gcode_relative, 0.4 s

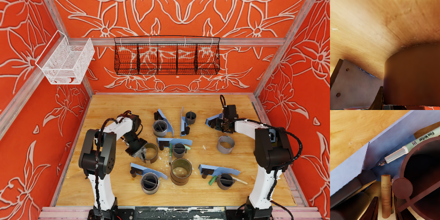R 471 -262 17, 52 2 -86, -20 -97 -14, 25. L 258 179 44, -33 -34 -88, 72 -69 0, 9. Camera -126 68 894, 64 0 -77, 0 -100 0

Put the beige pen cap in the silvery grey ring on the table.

T1 G91 G1 X0.4 Y0.1 Z0.3 A0.1 B-0.1 C0.1 S0.0
T2 G91 G1 X0.0 Y0.0 Z0.0 A0.1 B0.0 C0.1 S25.0
